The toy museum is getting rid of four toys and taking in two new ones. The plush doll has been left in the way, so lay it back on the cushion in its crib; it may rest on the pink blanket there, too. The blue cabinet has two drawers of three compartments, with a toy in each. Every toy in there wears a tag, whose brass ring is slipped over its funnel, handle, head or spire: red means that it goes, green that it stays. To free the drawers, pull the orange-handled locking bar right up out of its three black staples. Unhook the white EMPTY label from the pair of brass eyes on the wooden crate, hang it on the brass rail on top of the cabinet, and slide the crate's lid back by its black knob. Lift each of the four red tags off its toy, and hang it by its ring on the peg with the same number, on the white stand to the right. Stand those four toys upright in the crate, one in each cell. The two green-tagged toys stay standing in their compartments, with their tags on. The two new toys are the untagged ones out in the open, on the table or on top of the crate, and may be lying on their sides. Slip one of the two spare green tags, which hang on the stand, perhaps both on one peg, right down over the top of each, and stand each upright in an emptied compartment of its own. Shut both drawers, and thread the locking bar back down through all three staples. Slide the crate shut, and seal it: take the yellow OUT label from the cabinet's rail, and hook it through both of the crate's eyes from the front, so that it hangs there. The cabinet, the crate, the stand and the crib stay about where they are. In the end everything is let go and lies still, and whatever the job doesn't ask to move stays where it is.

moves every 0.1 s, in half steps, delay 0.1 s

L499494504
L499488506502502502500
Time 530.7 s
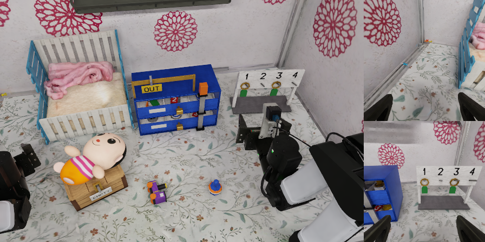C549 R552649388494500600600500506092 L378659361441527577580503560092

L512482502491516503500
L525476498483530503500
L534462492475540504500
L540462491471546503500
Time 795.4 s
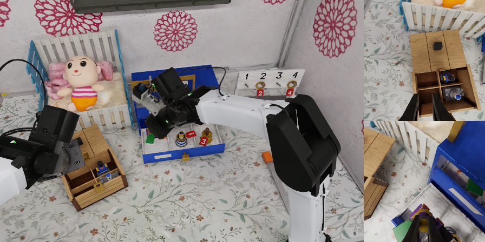C549 R475658385448576539558498582013 L425651350475580554590500543021

R489494502
R492494501
R494496501
R496498501
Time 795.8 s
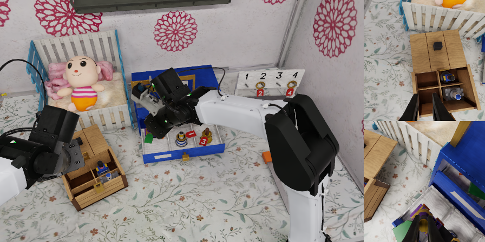C549 R474658385446575538557499582013 L425651350475580554590500543021

R498496502
R498496502
R498494502
R498494502
R498494502
R500496502
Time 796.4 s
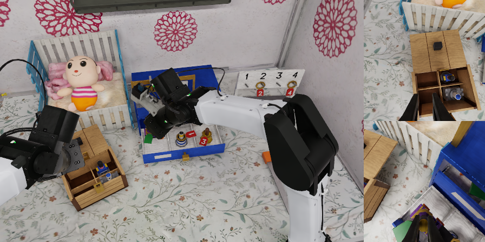C549 R474658385446575538557499582013 L425651350475580554590500543021

R500498500
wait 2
R496514497502500498490
R492530497
R494542499
R501554496
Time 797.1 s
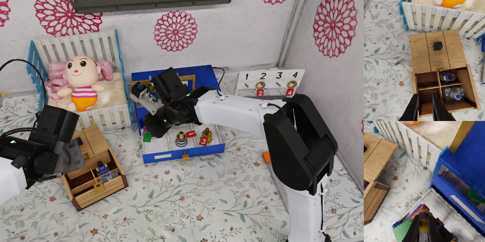C549 R473659386445574539557499582013 L425651350475580554590500543021

R505554493
R505546493
R503536494
R503532496
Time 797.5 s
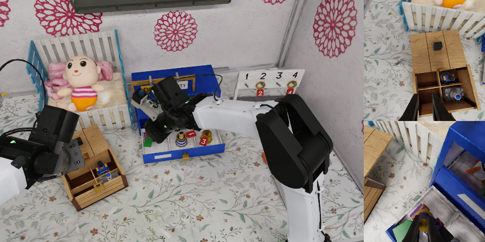C549 R473664386446574539557499582013 L425651350475580554590500543021

R503534494
R503538492
R506540491499502494490
R506534491499502494490
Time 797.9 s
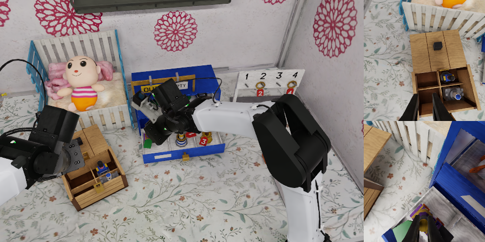C549 R473667386445574539557499582013 L425651350475580554590500543021

R506526491
R506520491
R508520491
R506518491
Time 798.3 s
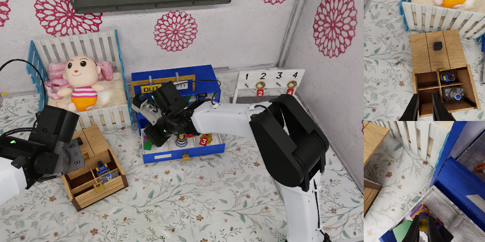C549 R473669386446574539558499582013 L425651350475580554590500543021

R503510494
hold
hold
hold
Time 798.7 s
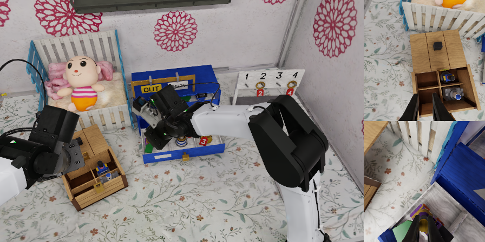C549 R473670385447575539558498582013 L425651350475580554590500543021

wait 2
R502500500500500500514
R502500500500500500514
R500500500500500500512
hold
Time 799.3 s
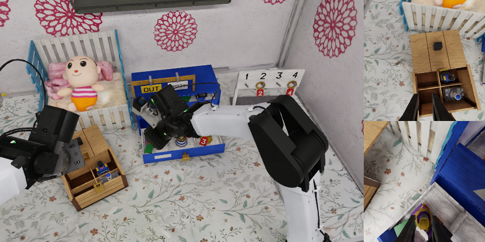C549 R473670385447575540558498582025 L425651350474580554590500543021

hold
hold
R522470488500498502500
R541438477500496502500
R567426477
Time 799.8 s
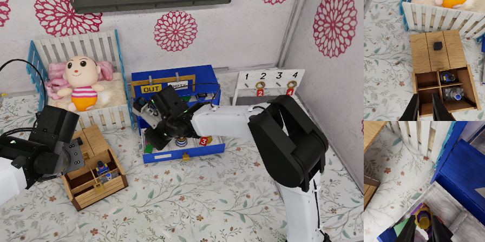C549 R474671384448576539558498582025 L425651350474580554590500543021

R578412481503496507500
R564434493503496507500
R570466494500496502513
R572486493496494499513
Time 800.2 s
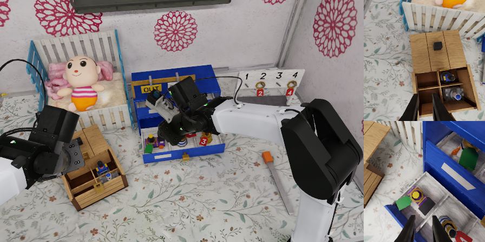C549 R484661382446574541559498581028 L425651350474580554590500543021

R577490489496494499507
R586476499
R577468501504496503500
R571470500504496503500
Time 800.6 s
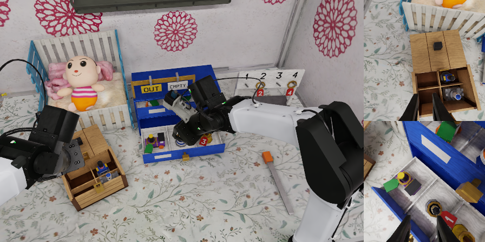C549 R498662383448576540560499580037 L425651350474580554590500543021

R552474495502494502500
R519490495500492502500
R495500495500492502500
R484506497500494502500
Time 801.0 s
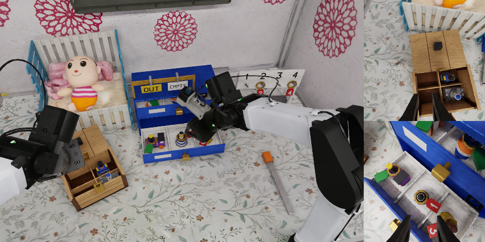C549 R504661384448575540560499580037 L425651350474580554590500543021

R484510501
R484510501
R486508501
R487508502
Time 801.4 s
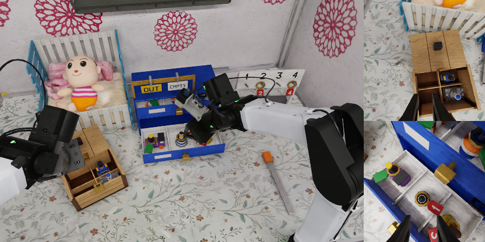C549 R503663385448576539559499580037 L425651350474580554590500543021

R487510504500498502500
R487514502
R490512500
R492506499
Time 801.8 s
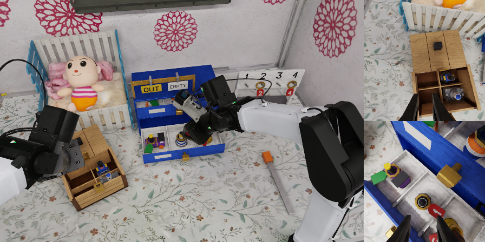C549 R502665385448576539559499581037 L425651350474580554590500543021

R494500499
R496500499
R496500497
R496500497
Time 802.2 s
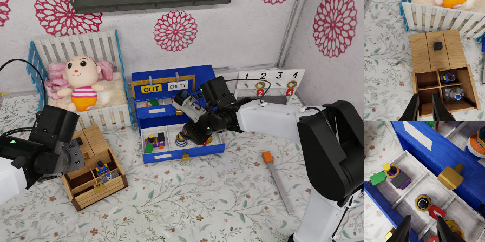C549 R501666385447576539559499581037 L425651350474580554590500543021

R496500497
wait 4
R494494501
R489488504502500502500
R482498511
R477504516502502502500
R478506522
R482502523
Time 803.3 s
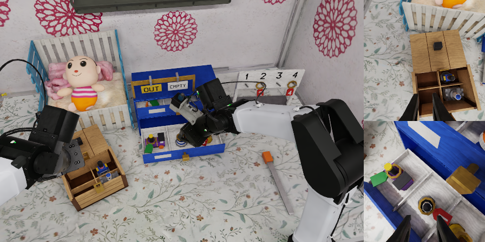C549 R499669385448577537559501581037 L425651350474580554590500543021

R486496524506504503500
R488494524508504501500
R490490521508502501500
R492492521506502501500
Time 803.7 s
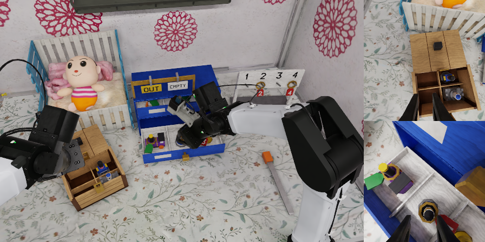C549 R497672386448577536559502581037 L425651350474580554590500543021

R494492521506502501500
R494498521
R495496519
R497490520506502501500
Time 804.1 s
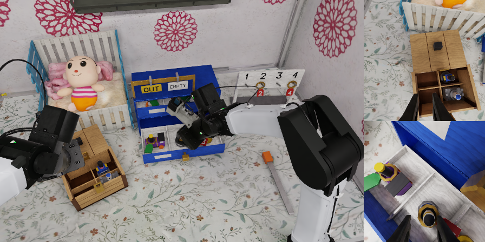C549 R497674386448577536559502581037 L425651350474580554590500543021

R497488516
R500488514
R500488514
R500488514
R500488514
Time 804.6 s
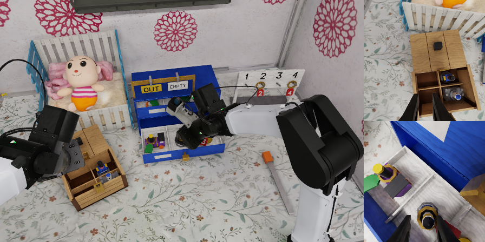C549 R497674387447577537559502581037 L425651350474580554590500543021

R500490512
R501494506
hold
hold
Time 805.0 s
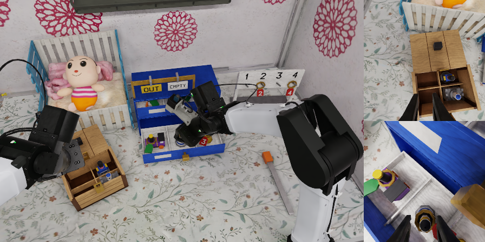C549 R496672388448576539559500580037 L425651350474580554590500543021

hold
R500502500500500500463
R500502500500500500463
R500500500500500500484
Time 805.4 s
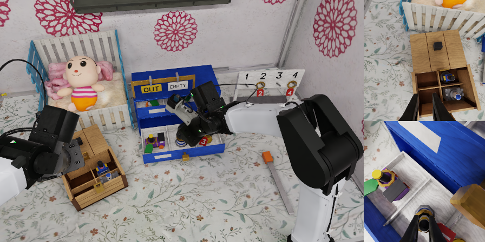C549 R496672388448576539560500580013 L425651350474580554590500543021

R500500500500500500488
R500500500500500500488
R500500500500500500488
R503490496
R503480494
R506458491
R506438489
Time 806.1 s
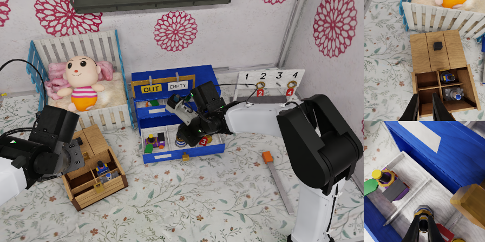C549 R496672388448576538560500580013 L425651350474580554590500543021

R502414486
R497394483
R490412456
R481440425498500500490
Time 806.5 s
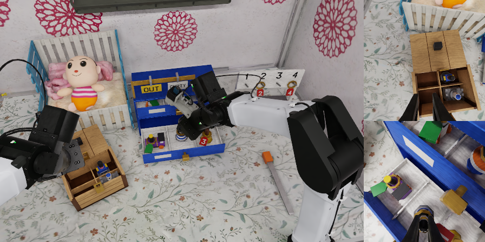C549 R496663388448576539560500580013 L425651350474580554590500543021

R477466400492498497490
R490488419491500496490
R491496425492502499490
R485494426498504502490
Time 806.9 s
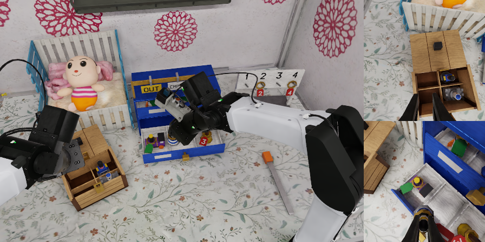C549 R490657376447576537557501582013 L425651350474580554590500543021

R473488414
R475480435503502507490
R477484445505506507490
R480498444505506507490
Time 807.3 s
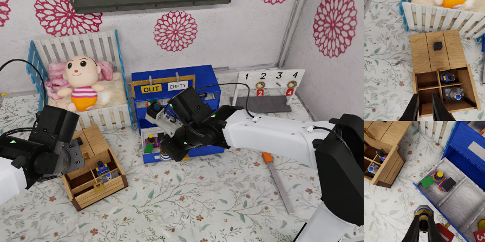C549 R485657364446577535556501583013 L425651350474580554590500543021

R475508433503508505490
R478502441503504507490
R476506451503506507490
R475514457505508505490
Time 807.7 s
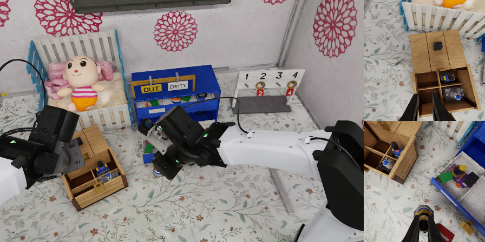C549 R481661354447578534555501583013 L425651350474580554590500543021

R471526448504506503490
R472524450
R475532457
R480536464502508500490
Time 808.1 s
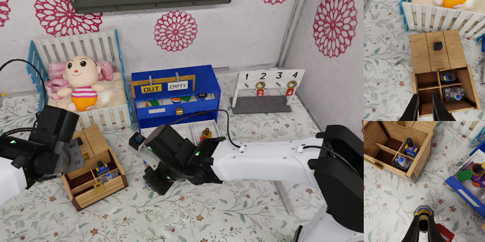C549 R476664346446577535555501583013 L425651350474580554590500543021

R478536464502506500490
R482532466
R486524477502506502490
R494516487502506502490
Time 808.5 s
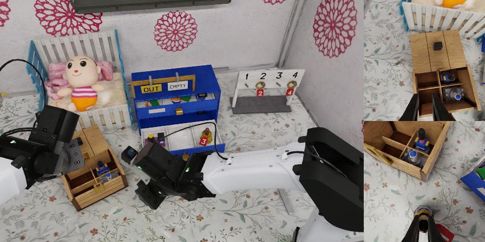C549 R471670339447577535555500583013 L425651350474580554590500543021

R497518493
R502522498
R503526496
R503528494
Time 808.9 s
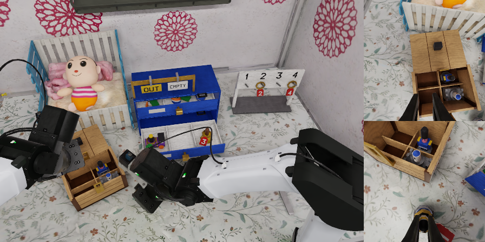C549 R470672339447577536557501582013 L425651350474580554590500543021

R503520494
R498516498504502503490
R494514501
R496512499
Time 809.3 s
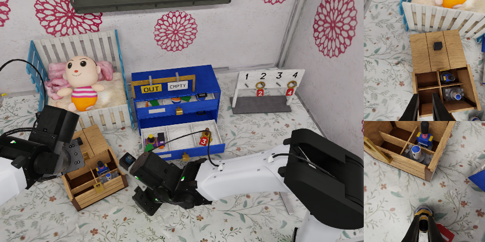C549 R470674339446576536557501582013 L425651350474580554590500543021

R498510498
R502504498
R502504498
R503504496
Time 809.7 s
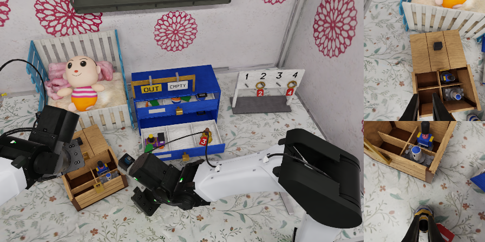C549 R469675339446576537557500582013 L425651350474580554590500543021

R505504497
R505506497
R507506497
R502502498
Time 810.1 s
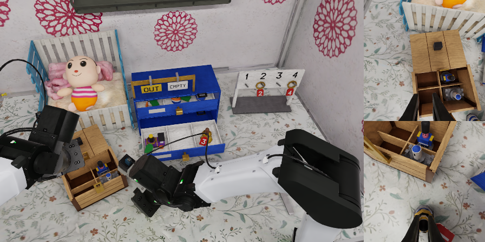C549 R469675339447576537557500582013 L425651350474580554590500543021

hold
hold
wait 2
R500498500500500502515 L477494494502504500500
R500498500500500502515 L453490488506510499500
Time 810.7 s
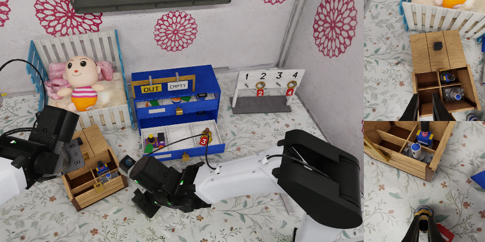C549 R469675339447576538557500582014 L424651350474580554590500543021

R517478485498492500512 L435488474504512501500
R534458469497484495500 L437484468506516501500
R537450466497482495500 L461484479504518501500
R527444483497474491500 L486494489502518498500
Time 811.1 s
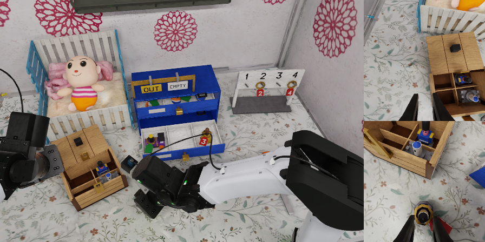C549 R472671337445575536555500583026 L412650345473579555590501543021

R520456502499466486500 L504496499502516498500
R519484507497458473517 L510498502503512496500
R519496509495454469517 L508494501503508496500
R520506502496450467509 L508492503505506497500
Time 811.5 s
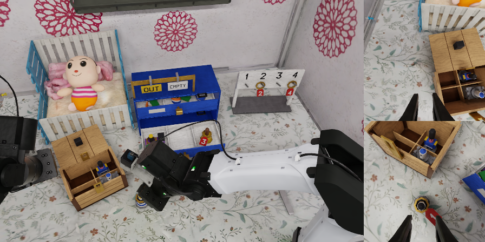C549 R473665339445579529542496591043 L412650344475580555592502539021

R525516494492448464500 L506490503505504497500
R530516493492448464500 L504492503505504497500
R527508497494448464500 L502494502
R527506497494448466500
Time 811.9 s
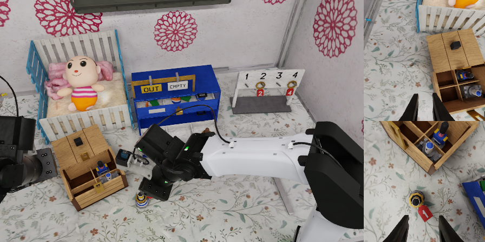C549 R475666340453586518521491597043 L412649345478579557593499537021

R529506497494448466500
R532508493492448466500
R532508491490448466500
R532508491490446466500
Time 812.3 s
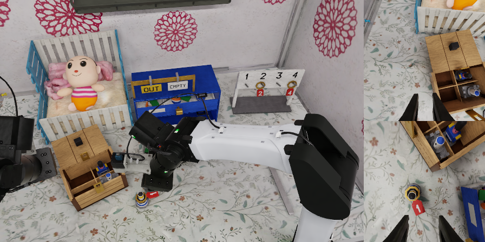C549 R476666342463592509497489599043 L412649345478579557593499537021

R534506490488448465500
R533506496490450466500
R529504499491454468500
R528516493490466474500
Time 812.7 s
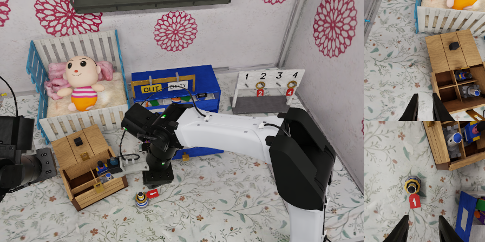C549 R477666344472596503476490597043 L412649345478579557593499537021

R527528485489480480500
R528532479491488484500
R522532480490492486500
R522530481490496488500
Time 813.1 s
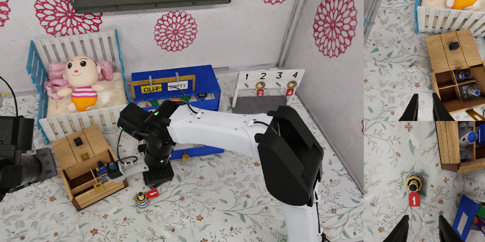C549 R478668343478598500466493594043 L412649345478579557593499537021

R519530485492496490500
R517530485492496490500
R515532484492496490500
R511530486491496492500
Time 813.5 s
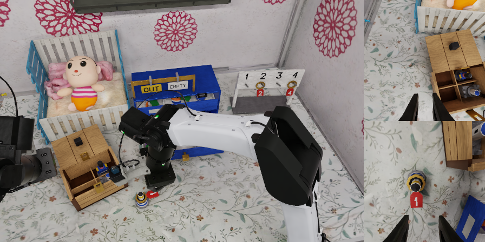C549 R479670343480598500466493594043 L412649345478579557593499537021

R513528486491496492500
R513522484491498492500
R513518484491496492500
R513514484491496492500
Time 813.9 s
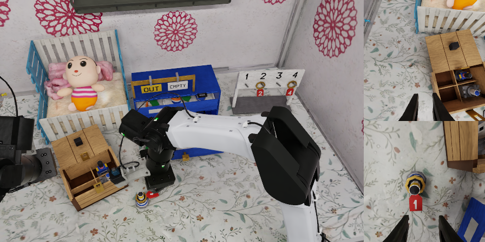C549 R478672343480598500466493594043 L412649345478579557593499537021

R515514484492498490500
R515514484492498490500
R513514484491498492500
R510508488493498495500
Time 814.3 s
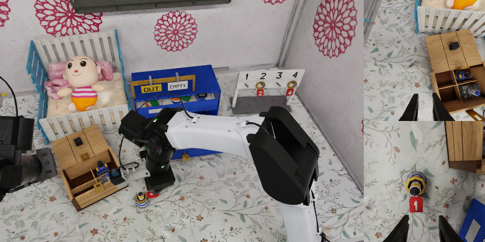C549 R479674343481598498466495594043 L412649345478579557593499537021

R508502489494498497500
R505500493
R503500494
hold
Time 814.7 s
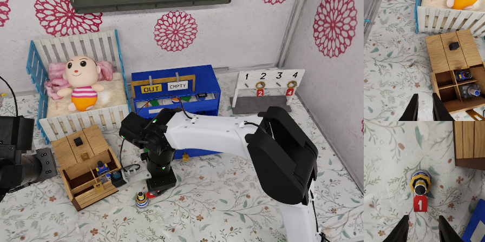C549 R480674342483598497465497594043 L412649345478579557593499537021

hold
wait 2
R496510499500502500500
R494518497500504498500
R492524497
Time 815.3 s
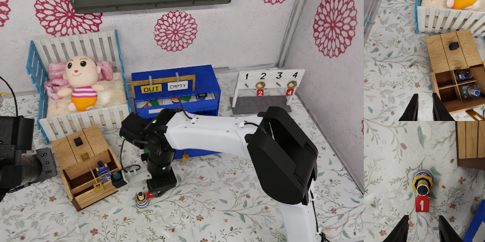C549 R480675341484599495465499594043 L412649345478579557593499537021

R490524498502506498500
R489516502504506501500
R489514504504506503500
R491516506504506503500
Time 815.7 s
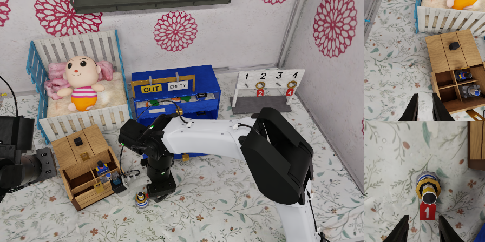C549 R480678339485599494465500594043 L412649345478579557593499537021

R493518507504504501500
R491516506
R491510506
R493506507504504501500
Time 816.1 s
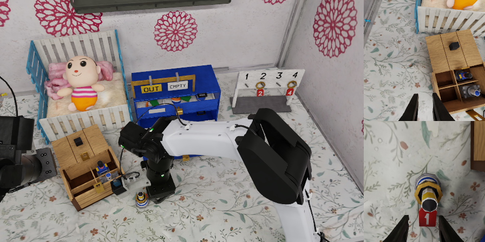C549 R480680339485599494466500594043 L412649345478579557593499537021

R494502509504504503500
R494502509504504501500
R495502507
R495502507504504501500
R495500507
R497500508
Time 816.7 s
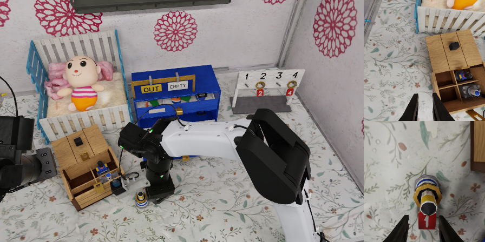C549 R479680340485599495467500594043 L412649345478579557593499537021

R497500506
hold
hold
hold
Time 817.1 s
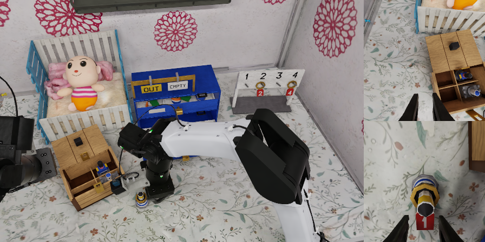C549 R479681340485599496467499595043 L412649345478579557593499537021

hold
R498498500500500502467
R498498500500500502467
R498498500500500502482
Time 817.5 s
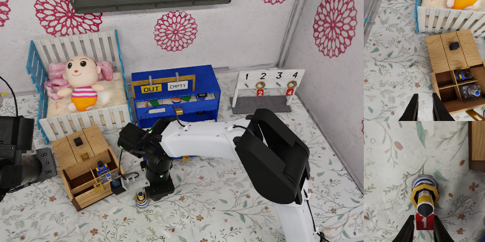C549 R479681340485599496467499595024 L412649345478579557593499537021

R498498500500500500489
R500498500500500500489
R500498500500500500489
R493478503503500505490
R489458506505500509490
R489444504505500507490
R494430501503500507490
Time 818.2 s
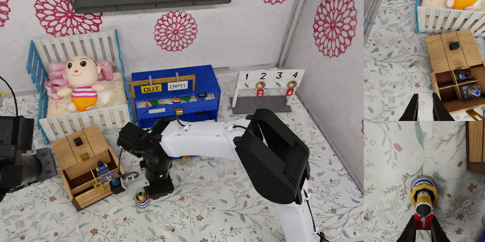C549 R478679341484599497467498595021 L412649345478579557593499537021

R501424496
R507420493
R505420495
R503420496503502505490
